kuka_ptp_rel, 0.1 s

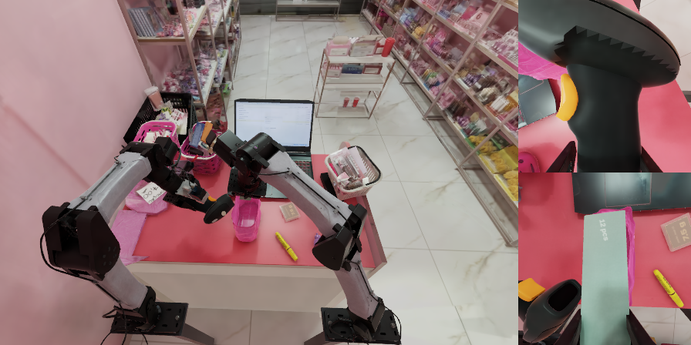R joints 52 123 140 -90 8 54, 300 28 233, 27 14 -95, -5 -99 -16, 34. L joints -6 97 86 -77 30 110, 304 192 170, -2 -49 -87, -89 40 -21, 51. Camera -96 -34 804, 64 3 -77, 3 -100 -2

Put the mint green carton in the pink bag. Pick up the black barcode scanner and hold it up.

R: PTP_REL {A1 -0.02, A2 0.02, A3 0.08, A4 -0.05, A5 0.00, A6 -0.01}
R: GRIP(31.5)
L: PTP_REL {A1 -0.16, A2 -0.06, A3 -0.06, A4 0.13, A5 -0.07, A6 -0.17}
L: GRIP(46.1)
